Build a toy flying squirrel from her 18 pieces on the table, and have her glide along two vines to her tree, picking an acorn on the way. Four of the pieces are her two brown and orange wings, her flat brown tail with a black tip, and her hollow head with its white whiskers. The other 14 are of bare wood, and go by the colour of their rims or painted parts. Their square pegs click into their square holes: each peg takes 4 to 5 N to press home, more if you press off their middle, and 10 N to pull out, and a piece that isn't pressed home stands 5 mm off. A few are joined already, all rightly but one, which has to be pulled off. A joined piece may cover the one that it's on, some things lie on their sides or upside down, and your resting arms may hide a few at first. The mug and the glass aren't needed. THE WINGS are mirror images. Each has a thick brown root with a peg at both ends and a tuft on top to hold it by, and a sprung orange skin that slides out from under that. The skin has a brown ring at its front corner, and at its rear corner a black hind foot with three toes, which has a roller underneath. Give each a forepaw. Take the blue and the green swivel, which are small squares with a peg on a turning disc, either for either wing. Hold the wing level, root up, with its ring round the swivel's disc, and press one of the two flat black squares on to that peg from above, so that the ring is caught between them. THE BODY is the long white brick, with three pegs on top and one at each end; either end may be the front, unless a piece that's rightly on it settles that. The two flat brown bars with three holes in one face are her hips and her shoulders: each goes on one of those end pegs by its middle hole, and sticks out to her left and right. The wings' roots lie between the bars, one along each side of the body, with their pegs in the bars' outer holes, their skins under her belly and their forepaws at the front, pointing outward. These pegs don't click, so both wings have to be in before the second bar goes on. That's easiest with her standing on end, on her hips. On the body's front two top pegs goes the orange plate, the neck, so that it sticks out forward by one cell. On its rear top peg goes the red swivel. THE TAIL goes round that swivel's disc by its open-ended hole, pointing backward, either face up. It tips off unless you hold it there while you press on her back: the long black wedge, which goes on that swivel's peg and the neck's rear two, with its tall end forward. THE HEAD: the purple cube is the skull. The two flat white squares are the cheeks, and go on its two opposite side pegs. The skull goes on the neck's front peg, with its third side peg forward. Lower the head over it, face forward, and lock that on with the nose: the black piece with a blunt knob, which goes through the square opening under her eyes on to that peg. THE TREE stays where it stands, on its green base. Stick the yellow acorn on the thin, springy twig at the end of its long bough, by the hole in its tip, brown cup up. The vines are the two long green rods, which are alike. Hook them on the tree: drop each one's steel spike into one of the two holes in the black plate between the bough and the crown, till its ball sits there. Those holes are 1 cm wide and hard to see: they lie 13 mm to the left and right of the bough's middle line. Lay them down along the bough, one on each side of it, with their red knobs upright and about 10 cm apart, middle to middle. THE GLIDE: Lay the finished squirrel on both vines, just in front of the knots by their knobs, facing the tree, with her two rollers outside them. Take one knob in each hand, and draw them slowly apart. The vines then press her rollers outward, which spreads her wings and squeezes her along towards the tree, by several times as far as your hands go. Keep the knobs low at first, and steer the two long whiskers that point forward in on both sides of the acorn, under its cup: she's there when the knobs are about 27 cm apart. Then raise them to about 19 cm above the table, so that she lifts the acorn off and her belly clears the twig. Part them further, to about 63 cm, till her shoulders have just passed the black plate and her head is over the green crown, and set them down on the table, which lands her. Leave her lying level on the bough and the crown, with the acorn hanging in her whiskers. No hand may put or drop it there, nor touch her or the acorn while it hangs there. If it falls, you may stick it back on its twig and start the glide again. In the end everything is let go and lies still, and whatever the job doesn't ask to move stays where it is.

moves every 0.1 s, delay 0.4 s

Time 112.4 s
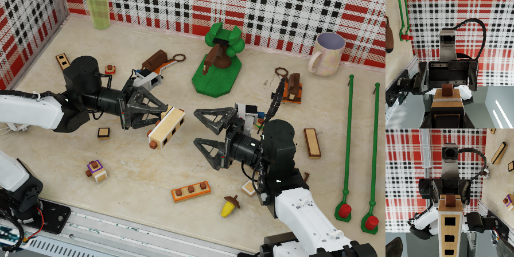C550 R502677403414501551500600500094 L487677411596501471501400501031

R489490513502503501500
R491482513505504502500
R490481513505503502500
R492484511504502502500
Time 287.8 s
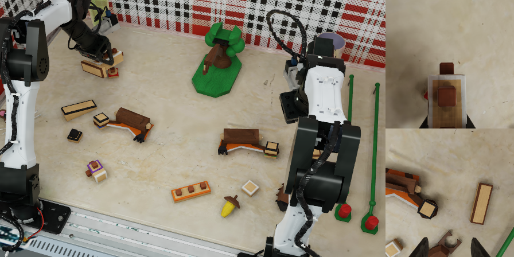C550 R564701431498593536598495520043 L439720500541590515576475440031

L531479450514504499490
L531479450514503499490
L531480450513502498490
L531483449512502498490
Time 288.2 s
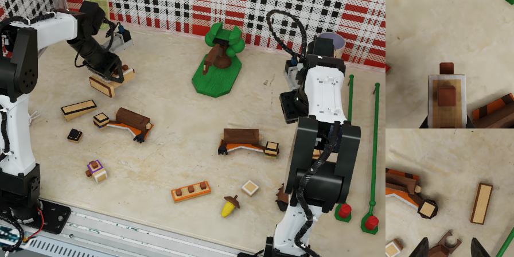C550 R564701431498593536598495520043 L449718478540591514571479433031

L530484448511501498490
L530485448510501498490
L530487448510500498490
L529489449509499498490
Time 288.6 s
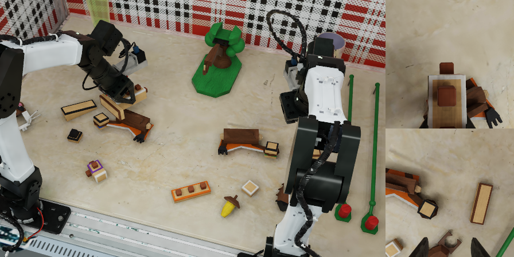C550 R564701431498593536598495520043 L460716456539590518566486426031

L527501452509498498490
L526510456508497497490
L522522466508496497490
L521527473508495496490
